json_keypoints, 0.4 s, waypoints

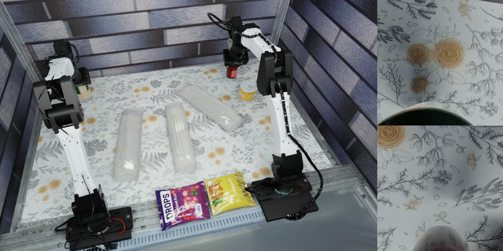R 559 -301 122, 41 -9 -91, -14 -99 4, 49. L 579 369 121, 57 6 -82, 11 -99 0, 65. Camera -355 103 851, 63 -14 -76, -21 -98 0
{"right": {"points": [509.9, -289.9, 231.4, 563.7, -266.9, 121.2, 554.2, -334.8, 123.7]}, "left": {"points": [509.9, 361.6, 218.9, 583.5, 326.7, 121.0, 574.2, 411.4, 120.9]}}

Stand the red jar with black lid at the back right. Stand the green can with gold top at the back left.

{"right": {"points": [532.0, -293.8, 201.3, 587.2, -265.9, 94.9, 587.5, -320.7, 94.8]}, "left": {"points": [522.4, 352.7, 198.4, 596.5, 322.7, 102.0, 590.4, 394.7, 101.9]}}
